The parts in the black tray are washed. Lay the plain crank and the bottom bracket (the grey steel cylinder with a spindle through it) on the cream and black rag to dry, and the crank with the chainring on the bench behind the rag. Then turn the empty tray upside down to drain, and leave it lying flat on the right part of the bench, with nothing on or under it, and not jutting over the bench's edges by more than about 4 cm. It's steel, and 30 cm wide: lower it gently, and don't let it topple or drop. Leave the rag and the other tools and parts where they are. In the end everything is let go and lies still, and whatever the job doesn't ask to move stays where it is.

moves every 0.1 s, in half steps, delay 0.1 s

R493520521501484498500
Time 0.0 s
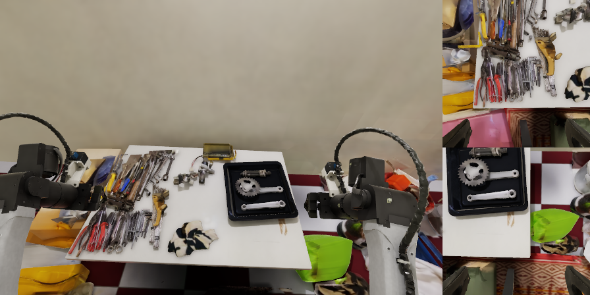C545 R578642332498588547600502501093 L408643334501588547600500497093

R488542540504468495500
R480560557505454493492
R476562568506446494492
R473556575511442493489
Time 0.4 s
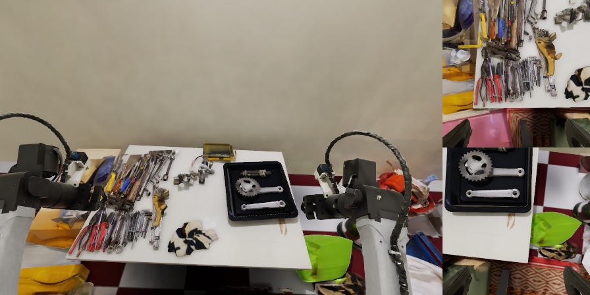C545 R577650336494589546599500513088 L408643334501588547600500497093

R469554576513440492493
R467554575513438492490
R465554575513438492493
R468554573513438494490
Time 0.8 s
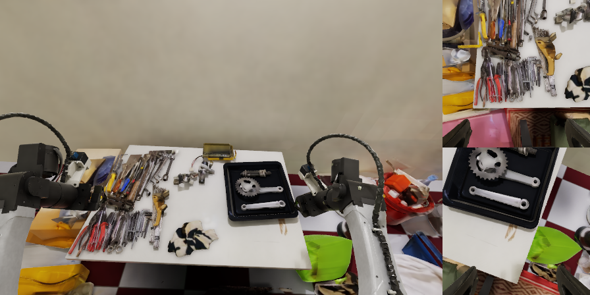C545 R574660346485588545592496539075 L408643334501588547600500497093

R466558571511438493494
R465558568511438493491
R464560566510438495493
R462558565510438495490
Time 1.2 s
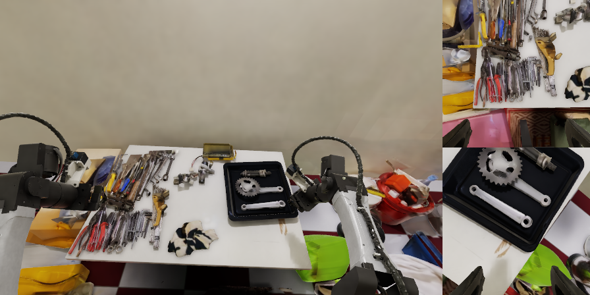C545 R571671357477588542578491562064 L408643334501588547600500497093

R464556566510438495493
R463548569512438496490
R464542572514438496493
R463542569514438496494
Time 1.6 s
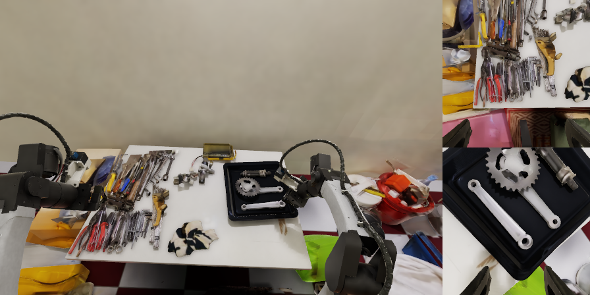C545 R568682367469588535558488581051 L408643334501588547600500497093

R462544565512438496500
R461546562510438497500
R462544559508440496500
R466532535503454499500
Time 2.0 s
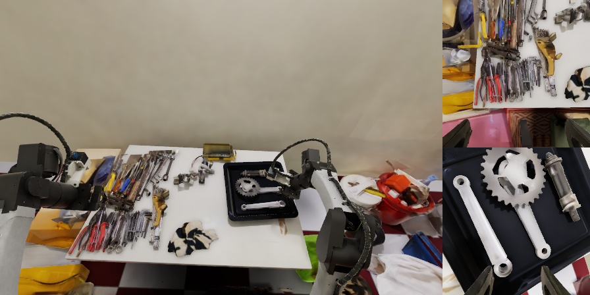C545 R565691380464588531532480593047 L408643334501588547600500497093

R468526525500458500500
R469522516497462501500
R469522521497464503500
R469526510492470504500
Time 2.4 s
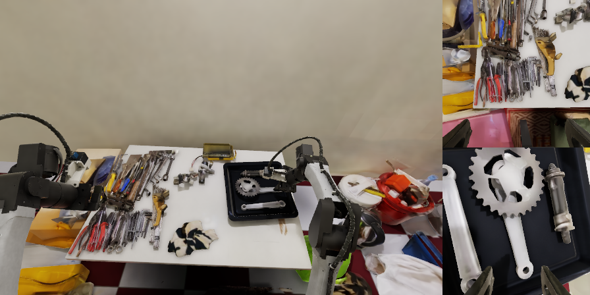C545 R563695388462588529513475596047 L408643334501588547600500497093

R470524500490474503500
R472518496490478505500
R474514495490480505500
R476514496490482505500
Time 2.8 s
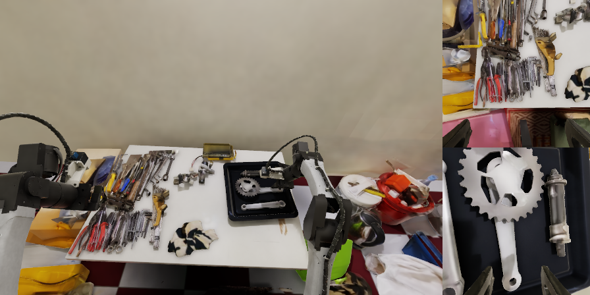C545 R562697393460588525503474596047 L408643334501588547600500497093

R476518491490484505500
R474518491490484505500
R474518489490486505500
R477514488489488507500
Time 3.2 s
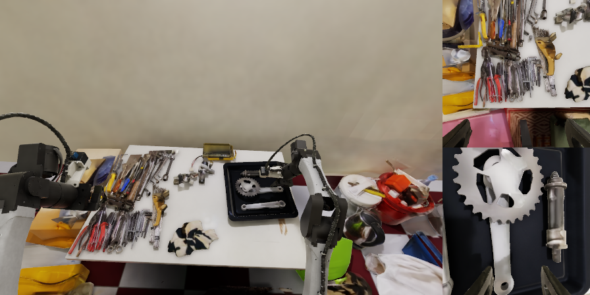C545 R561699395460589523496473596047 L408643334501588547600500497093

R479512482487492506500
R481510481487494506500
R481508481489494507500
R481510481489496507500
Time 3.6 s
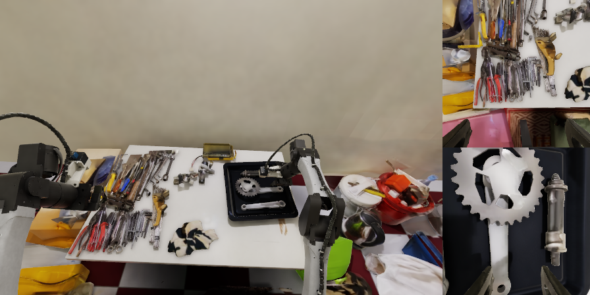C545 R561699395460589522494473596047 L408643334501588547600500497093

R481510483489496507500
R482510485492496506500
R487508489494496504500
R494502494
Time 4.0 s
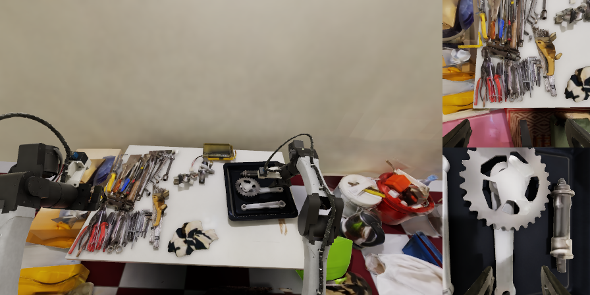C545 R559700394458589518493476597047 L408643334501588547600500497093

hold
hold
hold
hold
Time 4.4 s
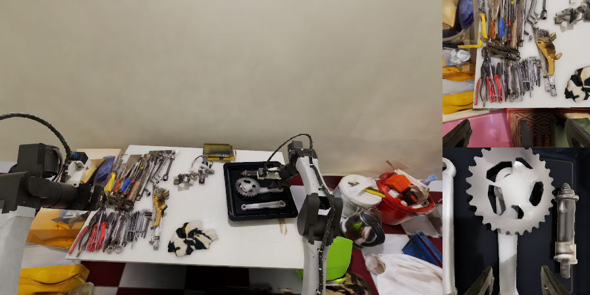C545 R558700393456588517492478597047 L408643334501588547600500497093

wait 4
R494524500494500500500
R486542497487500500500
R480556495484500498500
R477554488482500498500
R481530489488500498500
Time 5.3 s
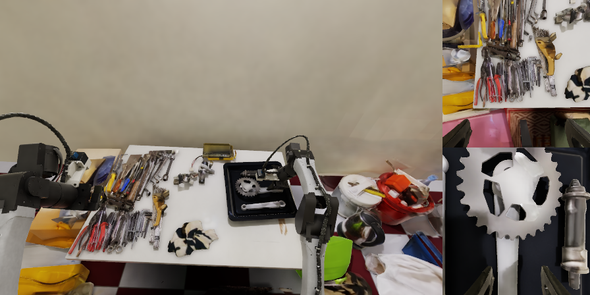C545 R557706394456589513491482598047 L408643334501588547600500497093

R486518493492502497494
R488512498497502497494
R490518499
R487522500
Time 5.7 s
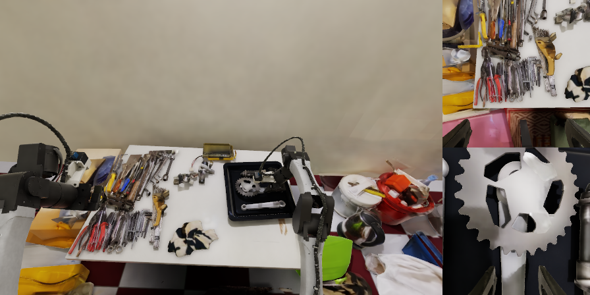C545 R555709393456589510491485598042 L408643334501588547600500497093

R488528498
R488528498
R491532497495502496500
R491528497495502496500
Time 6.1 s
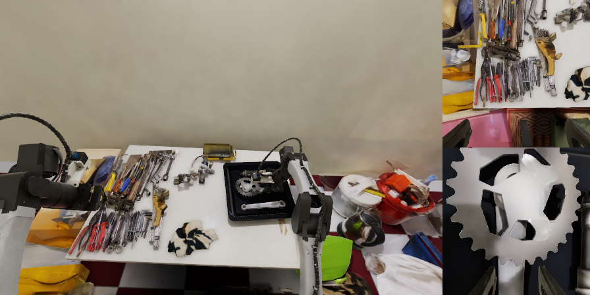C545 R553711393456589510491484598042 L408643334501588547600500497093

R493524495495504496500
R496520494495504496500
R498516493497502497500
R499512496
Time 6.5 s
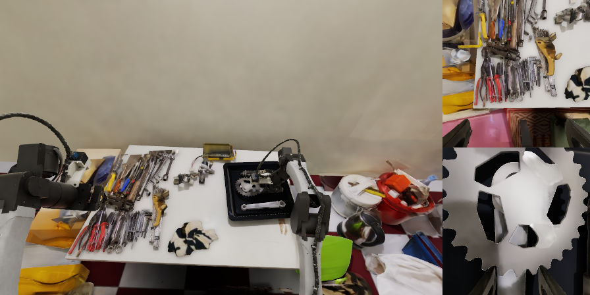C545 R552713393455589510491485598042 L408643334501588547600500497093

R499510496
R499504497
hold
hold
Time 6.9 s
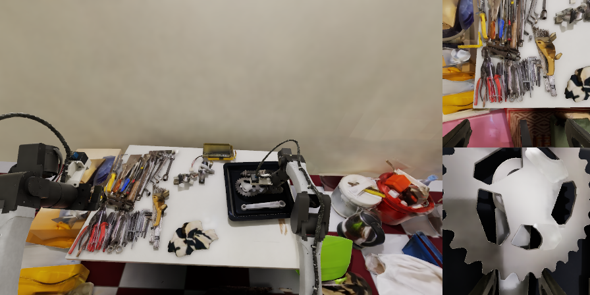C545 R552714393456589509492486599042 L408643334501588547600500497093

hold
hold
hold
hold
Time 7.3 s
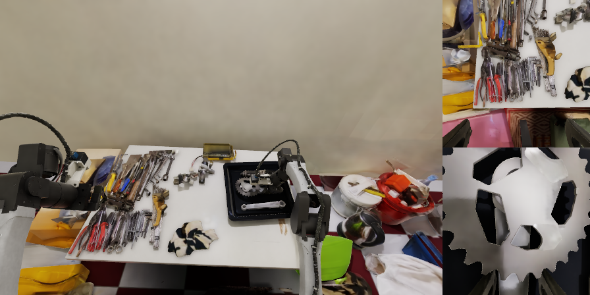C545 R552714393456589510492485599042 L408643334501588547600500497093

hold
hold
hold
R499502497498500499460
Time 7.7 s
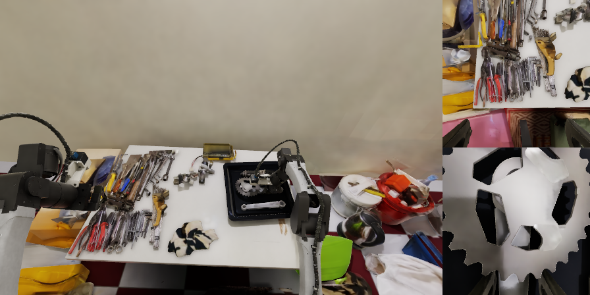C545 R552714393457590510492485599042 L408643334501588547600500497093

R499502497498500499460
R501500503500500500472
R501500503500500500472
R501500503500500500471
R501484504504500501490
R502468507506500500490
R500440511515500501490
R501410515522500499490
R494372517530500500490
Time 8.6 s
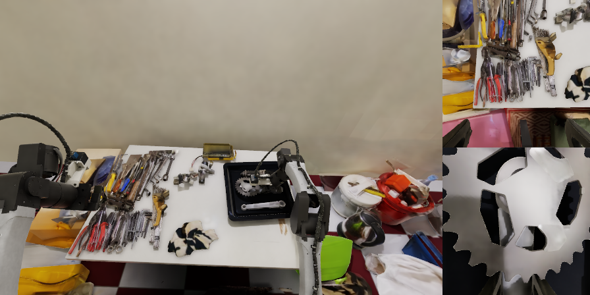C545 R552715393457590509491486599030 L408643334501588547600500497093

R489336519536498500490
R488340523537498505490
R489358524533498508490
R471354517535494510490
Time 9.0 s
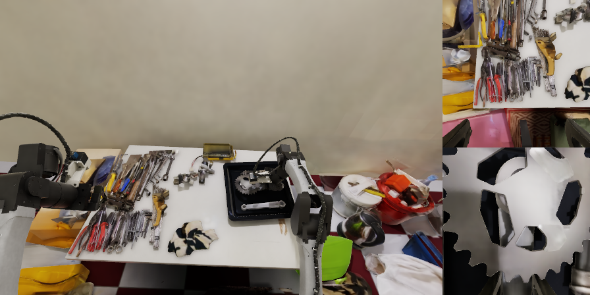C545 R551707393461591513489481598030 L408643334501588547600500497093

R449344512536490511490
R451352512535490510490
R462362512532492511490
R455376507529490513490
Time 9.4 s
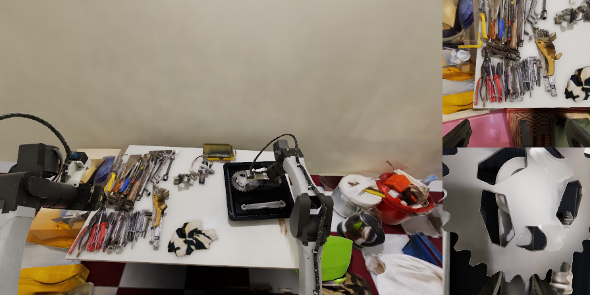C545 R546700393461591516485476596030 L408643334501588547600500497093

R441382505527488514490
R423378500529484514490
R404380489527494514490
R400382483522508514490
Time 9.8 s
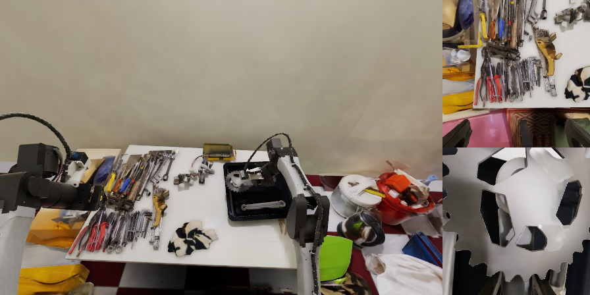C545 R538698390460591514479476595030 L408643334501588547600500497093

R413388482518520515490
R422398493517528517490
R426412499517534517490
R428420500515534516490
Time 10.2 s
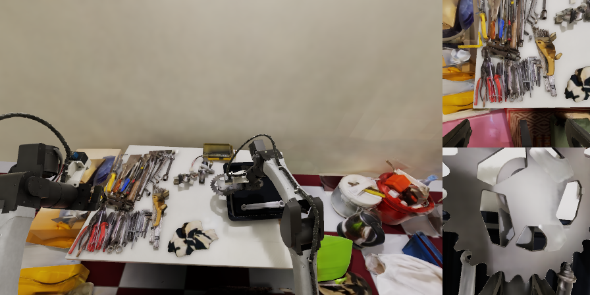C545 R523695383462591513483479596030 L408643334501588547600500497093

R420420499515534518490
R414416503517536519490
R414414503517536519490
R413418505516536521490
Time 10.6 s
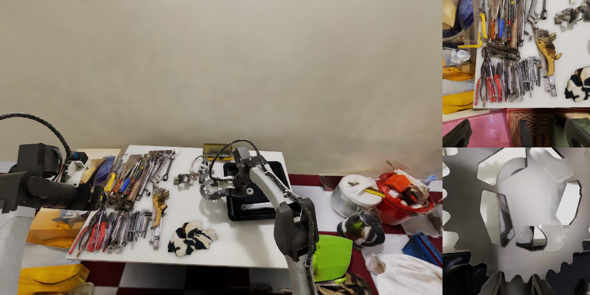C545 R511699377466593513496485599030 L408643334501588547600500497093

R415422506516538521490
R415428506515538522490
R441422517518530521490
R439432521517530523490
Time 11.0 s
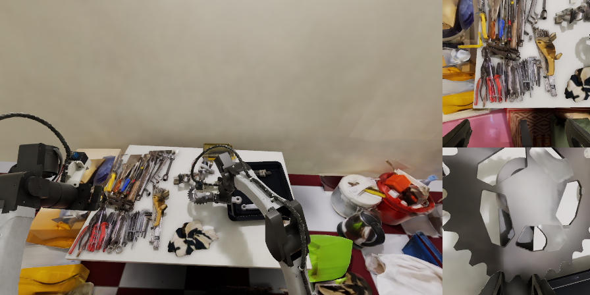C545 R499701371470594514510489599030 L408643334501588547600500497093

R438446525517532523490
R432458523515532522490
R437458522516526521490
R441464528513522522490
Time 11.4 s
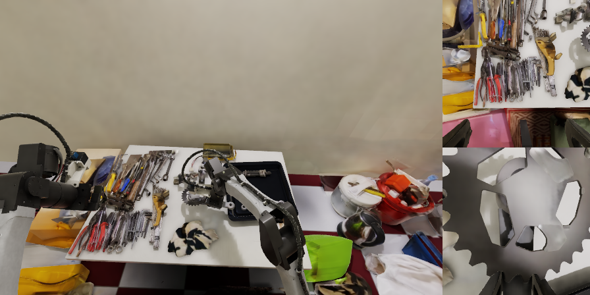C545 R492703368472595517522490597030 L408643334501588547600500497093

R450476533514522520490
R459484537512522519490
R464482536512518519490
R463474533514514520490
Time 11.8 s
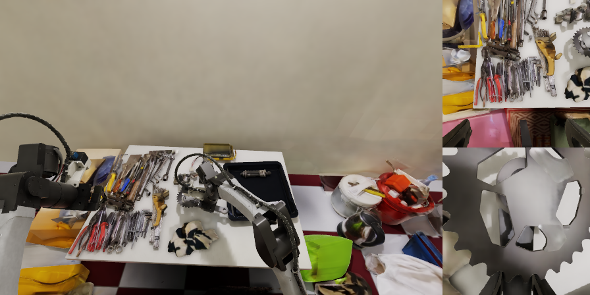C545 R487707366473595518530491595030 L408643334501588547600500497093

R462468535514512520490
R464464536516510521490
R463464538517510519490
R463464538517510519490
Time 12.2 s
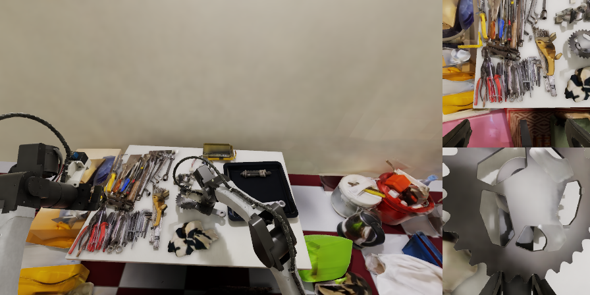C545 R485710365474595517535492593030 L408643334501588547600500497093

R464464536515510518490
R468460537517508519490
R471452541517506519490
R472446543518504521490
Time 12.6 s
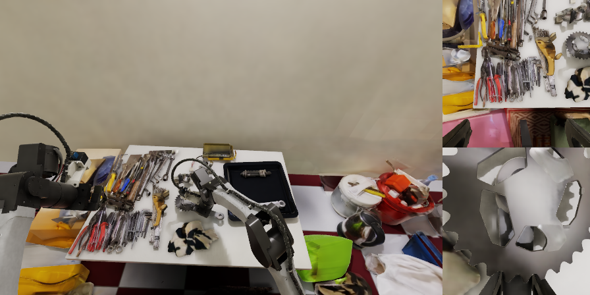C545 R484713365475595517538493592030 L408643334501588547600500497093

R474446542519502519490
R474446542519502519490
R474446542519502519490
R476448538517502519490
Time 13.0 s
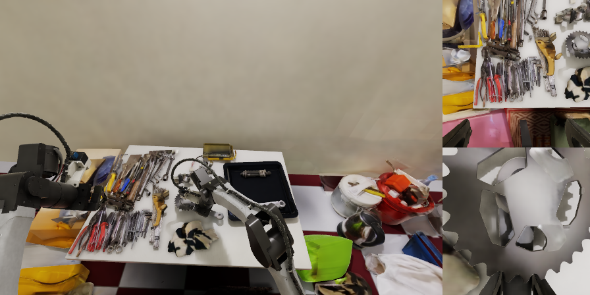C545 R483712365474595518538492592030 L408643334501588547600500497093

R480450533514502515490
R482454526512500515490
R485460518509500512490
R492472510506500508490
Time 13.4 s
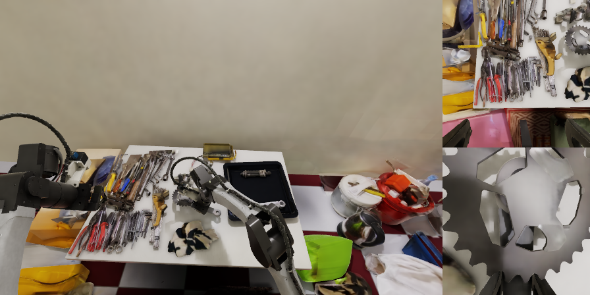C545 R481710368470592523539490592030 L408643334501588547600500497093

R499476504
R501478503
R499480502
R500484500
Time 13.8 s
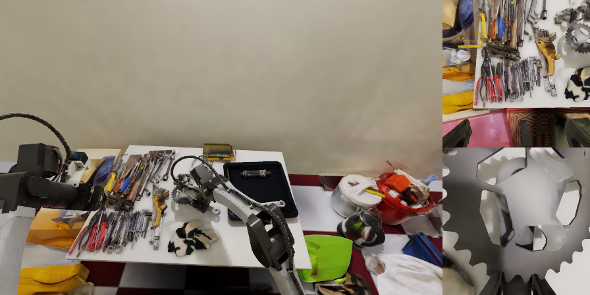C545 R480708369467592524539490591030 L408643334501588547600500497093

R500494500
hold
R501508498
R501508498
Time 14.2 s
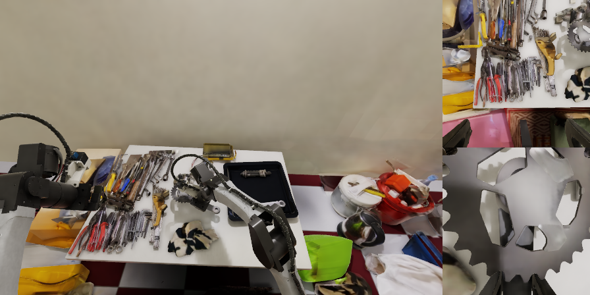C545 R480705370466591525539489591030 L408643334501588547600500497093

R501508498
R503508499
R501508498
R501508498
R501508498
R501508498
R503524499501500496490
R503536499506500496490
R503540499506500494490
R509544499505500493490
R504534501504500495490
R501532503
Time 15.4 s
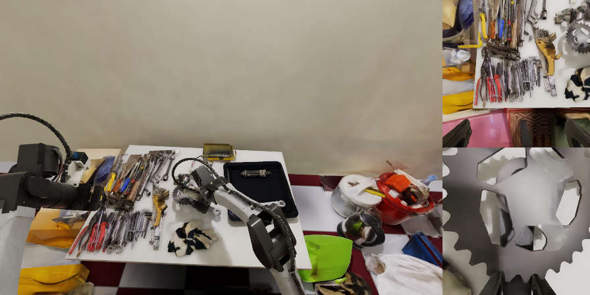C545 R481709370467591526540488591030 L408643334501588547600500497093

R502532501
R503536497
R505540498
R506540496500500494490
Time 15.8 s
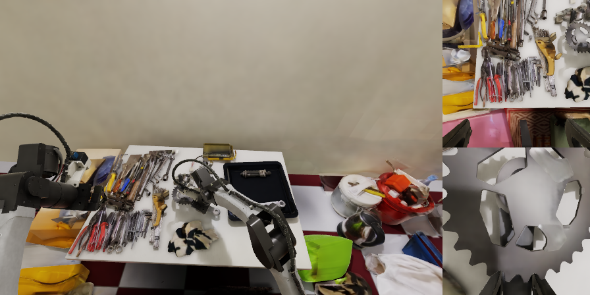C545 R480710370466590528540487591030 L408643334501588547600500497093

R506544496498500493490
R506546494498500493490
R506544494498500493490
R506544494498500493490
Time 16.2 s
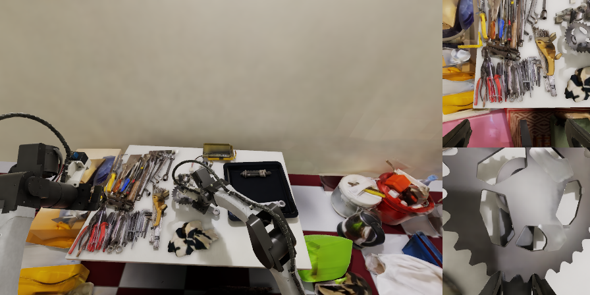C545 R480711371466589529540486591030 L408643334501588547600500497093

R507542492496500492490
R506540494496500492490
R506538494496500492490
R506538494496500492490
R506538494496500492490
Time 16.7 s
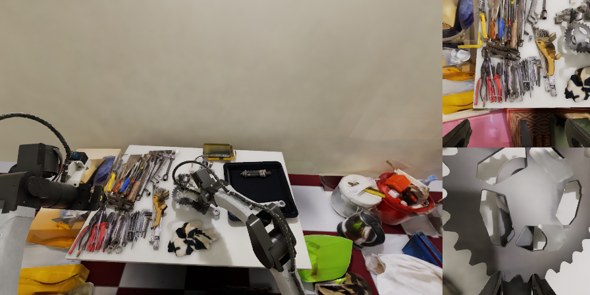C545 R480711371466589529540486590030 L408643334501588547600500497093

R505536491496500492490
R505526491498498495490
R500510494
R500504494
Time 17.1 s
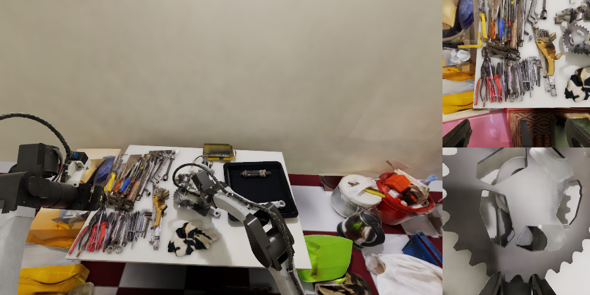C545 R481715371468590529540486590030 L408643334501588547600500497093

R503504492
R503504492
R503504492
R503504492
R503504492
R503504492
R503504492
R503504492
R503504492
R503504492497500497514
R505504493497500497512
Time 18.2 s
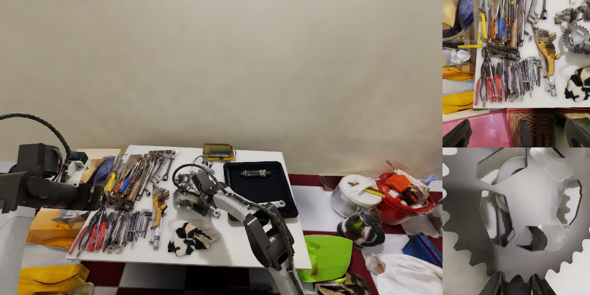C545 R480715371468590529540485590030 L408643334501588547600500497093

R504504495497500497511
R505506493
R505506493
R505504493
R524474485
R542442479
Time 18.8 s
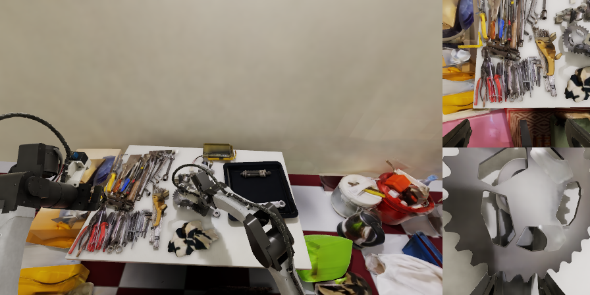C545 R480715371468590529539485591041 L408643334501588547600500497093

R558404474499500497500
R563368484506498500500
R576366519513494498507
R598384547517490493507
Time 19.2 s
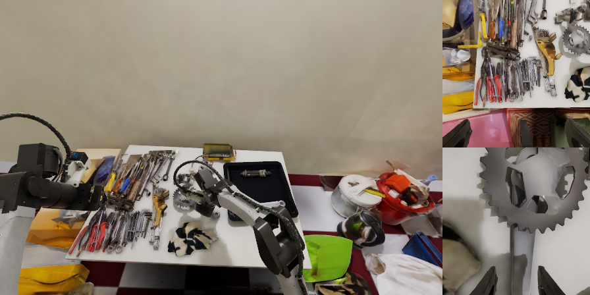C545 R487704364471592526536485592042 L408643334501588547600500497093

R601430568515490488500
R594460576515488486500
R580474573515486486500
R553486555512488489500
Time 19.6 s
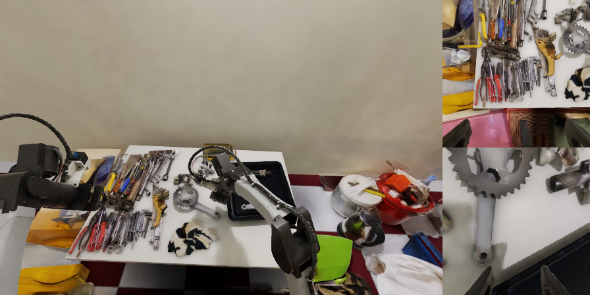C545 R501693373474592530531478592047 L408643334501588547600500497093

R549498558512490489500
R558508565511490487500
R572508579514490486500
R563506569512494489500
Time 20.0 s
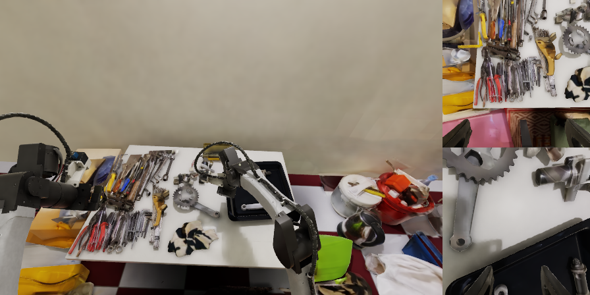C545 R507691379476592532523473594047 L408643334501588547600500497093

R565504568512494489500
R563502569514492490500
R567500579515490488500
R554504562512492489500
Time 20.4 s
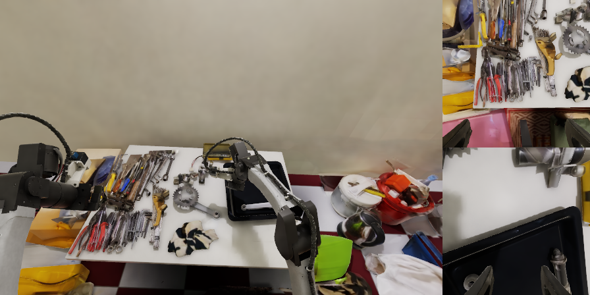C545 R516691387479591536517467593047 L408643334501588547600500497093

R564506565512494489500
R568506567513492488500
R576506580515490486500
R558506563512494489500
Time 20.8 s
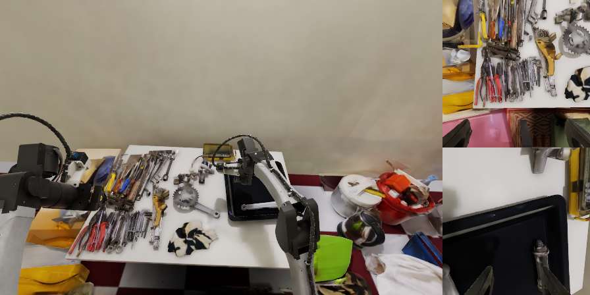C545 R524691395482590539510462592047 L408643334501588547600500497093

R567516562510494489500
R569520563511492487500
R573524570513492488500
R558524557510494489500
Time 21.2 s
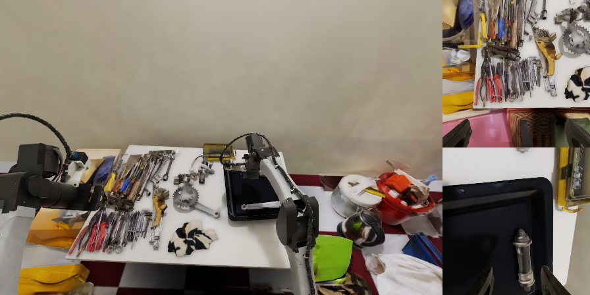C545 R532693403484589542503458591047 L408643334501588547600500497093

R557526550510496491500
R550524545510496491500
R545522546511498493500
R539522546511498493500
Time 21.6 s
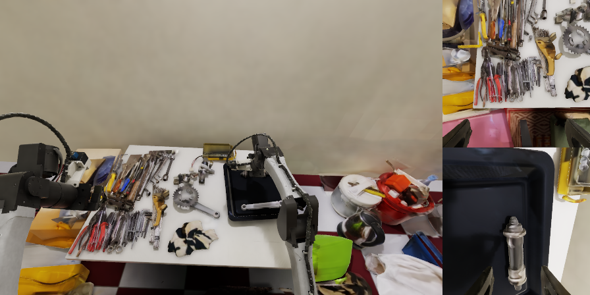C545 R538696408487589543498456590047 L408643334501588547600500497093

R537518545512500496500
R538514543512500496500
R538512541512502496500
R537510541512502496500
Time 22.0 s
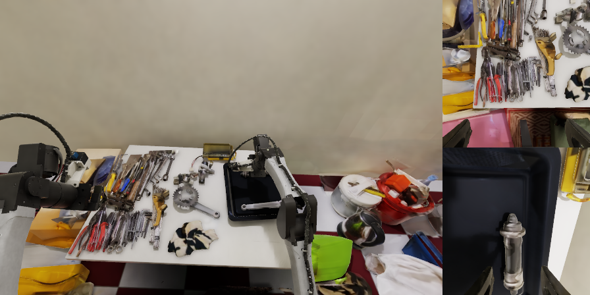C545 R540699410487589543493456589047 L408643334501588547600500497093

R535510540511502498500
R533512539511504498500
R532508537511504498500
R527506533511504500500
